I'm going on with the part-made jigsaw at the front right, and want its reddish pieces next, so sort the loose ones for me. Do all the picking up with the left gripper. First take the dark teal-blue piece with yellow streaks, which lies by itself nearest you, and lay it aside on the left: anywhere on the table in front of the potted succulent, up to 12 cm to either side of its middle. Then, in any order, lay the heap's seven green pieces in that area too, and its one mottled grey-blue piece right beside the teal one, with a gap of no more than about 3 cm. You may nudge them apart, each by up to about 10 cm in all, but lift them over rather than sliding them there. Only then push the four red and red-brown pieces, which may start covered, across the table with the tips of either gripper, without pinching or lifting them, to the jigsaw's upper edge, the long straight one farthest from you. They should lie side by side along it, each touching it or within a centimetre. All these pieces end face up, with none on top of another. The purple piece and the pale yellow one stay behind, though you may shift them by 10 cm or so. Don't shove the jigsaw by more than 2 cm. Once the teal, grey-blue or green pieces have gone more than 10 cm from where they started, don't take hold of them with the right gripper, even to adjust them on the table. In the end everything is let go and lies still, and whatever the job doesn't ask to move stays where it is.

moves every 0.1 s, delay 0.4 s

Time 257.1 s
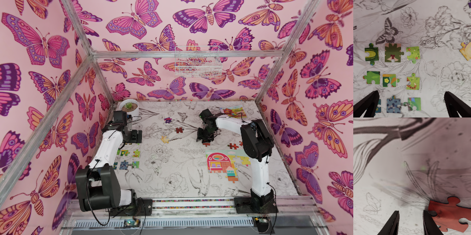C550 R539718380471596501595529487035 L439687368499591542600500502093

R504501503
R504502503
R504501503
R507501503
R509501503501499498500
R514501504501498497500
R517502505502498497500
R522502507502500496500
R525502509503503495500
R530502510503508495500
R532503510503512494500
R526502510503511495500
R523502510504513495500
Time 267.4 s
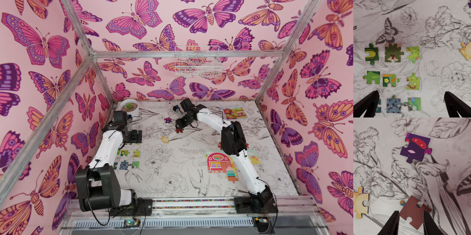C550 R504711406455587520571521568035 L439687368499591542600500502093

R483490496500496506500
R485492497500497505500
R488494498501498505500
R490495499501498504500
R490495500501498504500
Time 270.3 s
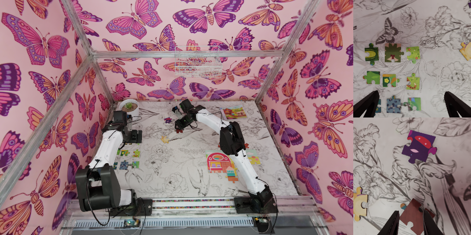C550 R503713406454587518569522569035 L439687368499591542600500502093

R495496500
R496496501
R498497502
R499498502
hold
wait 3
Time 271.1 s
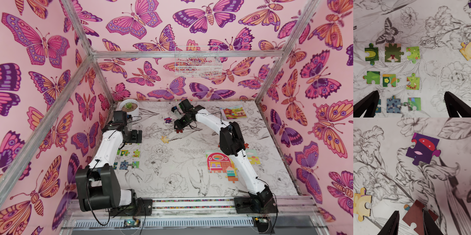C550 R501712406453586518568522570035 L439687368499591542600500502093

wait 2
R501503499
R501503499
R501502499
R501502499
R502508498498499500500
R502512497
R503515497497499499500
R504516497497499498500
R505517496497500498500
R505514496497500498500
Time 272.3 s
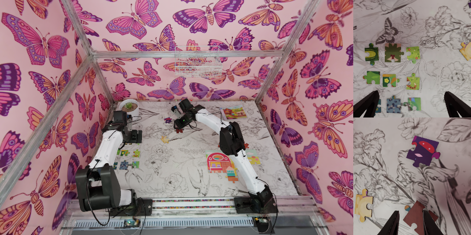C550 R501712406452586518568523569035 L439687368499591542600500502093

R505512497
R505513497
R505513497
R505511497497500498500
R505508498
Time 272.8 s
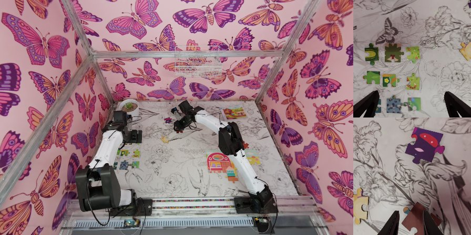C550 R501715405453587516568524569035 L439687368499591542600500502093

R504506499
R505504498
R505504498
R505504498
R505504498
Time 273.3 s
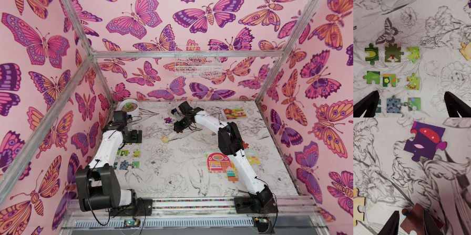C550 R501718405453587515568525569035 L439687368499591542600500502093

R505503498
R505504498
R505504498
R505504498
R505503498
R505504498
R507504497
R508504496
R513504493
R518504490498500497500
R524504487497503496500
R529503486495505495500
R536503485494507494500
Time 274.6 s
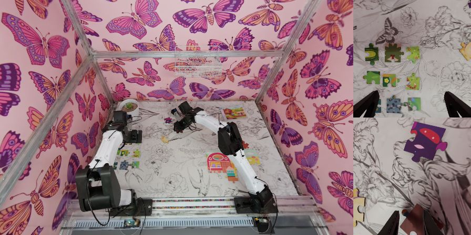C550 R501718405453587515568525569035 L439687368499591542600500502093

R540502487494510493500
R545501486494512493500
R548500486494514493500
R549501486494515493500
R549500487495516493500
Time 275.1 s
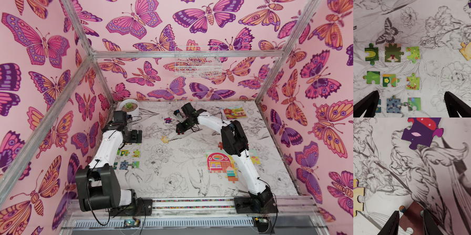C550 R506718402452587515569526567035 L439687368499591542600500502093

R548500487496516494500
R548500486496517494500
R547500485497516495500
R547500485497516495500
R546501483498515495500
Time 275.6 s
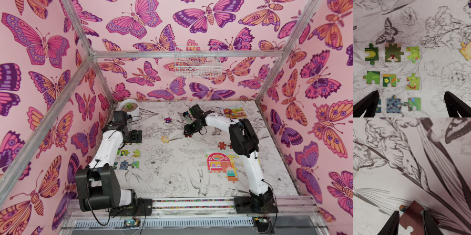C550 R520718397458589515579528554035 L439687368499591542600500502093

R546501482498515495500
R544501480499517495500
R541501481499517496500
R533501485500515496500
R528501487500513496500
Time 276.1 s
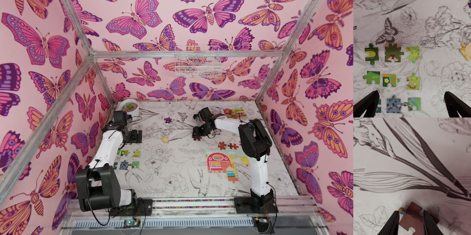C550 R534718391462591518587529539035 L439687368499591542600500502093

R525501488500511496500
R525502486499509496500
R524502487499508496500
R522502487499507496500
R521502487499507495500
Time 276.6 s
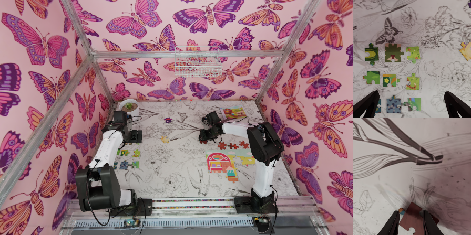C550 R543718386465591524592529525035 L439687368499591542600500502093

R521503486499507495500
R521503486498507495500
R520503487498506496500
R518503489498505496500
R516503490498504496500
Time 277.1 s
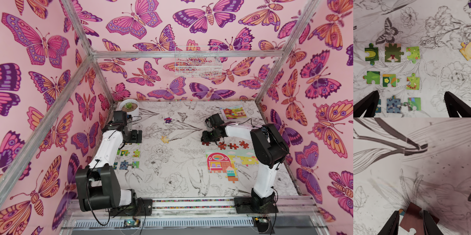C550 R547718384467591526594529519035 L439687368499591542600500502093

R515503490498503495500
R515503490498503495500
R515503490498503495500
R515503490498503495500
R515503490498503495500
